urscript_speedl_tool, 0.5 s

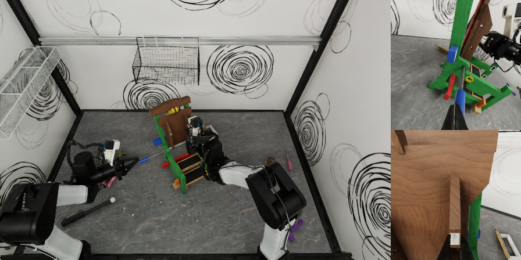R -19 703 579, -48 16 86, 87 -1 49, 8. L -228 753 470, 82 15 55, 55 -49 -68, 3. Camera 897, 1 77 64, 100 -1 0

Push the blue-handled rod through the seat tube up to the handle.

speedl(in_tool([0.001, -0.006, 0.000, 0.02, 0.01, 0.00]), a=5) # right
rq_move(255) # right
speedl(in_tool([-0.008, -0.001, -0.018, 0.04, 0.01, -0.02]), a=5) # left
rq_move(245) # left
